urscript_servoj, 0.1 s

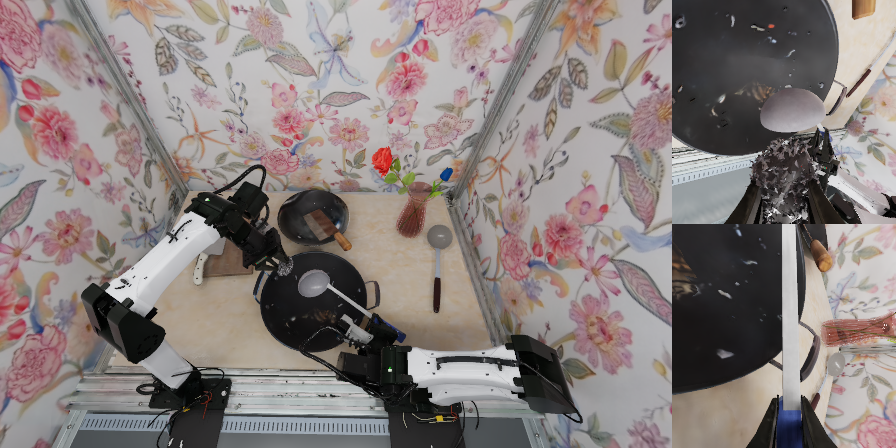R joints 83 55 24 -46 62 8, 166 -179 110, 89 -1 -45, 41 -39 82, 18. L joints -29 95 100 -80 30 -52, 258 66 243, -4 -53 -84, 34 -80 49, 31. Camera -124 -72 875, 64 0 -77, 1 -100 1
servoj([1.4450, 0.9606, 0.4226, -0.8018, 1.0857, 0.1378]) # right
rq_move(206) # right
servoj([-0.5074, 1.6665, 1.7427, -1.3899, 0.5166, -0.9086]) # left
rq_move(172) # left

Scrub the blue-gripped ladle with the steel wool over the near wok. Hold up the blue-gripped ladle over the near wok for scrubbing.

servoj([1.4575, 0.9160, 0.3745, -0.6706, 1.1409, 0.0424]) # right
rq_move(255) # right
servoj([-0.4661, 1.7474, 1.7813, -1.4725, 0.6123, -0.7776]) # left
rq_move(255) # left
